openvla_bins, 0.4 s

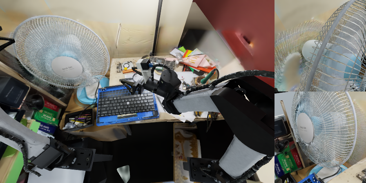R -38 -73 518, -88 -40 24, 47 -70 54, 92. L -511 -219 439, 56 -45 70, 76 61 -21, 93. Camera 588, -4 -50 -86

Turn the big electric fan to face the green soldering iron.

128 128 128 128 128 127 254 128 127 127 128 127 127 255
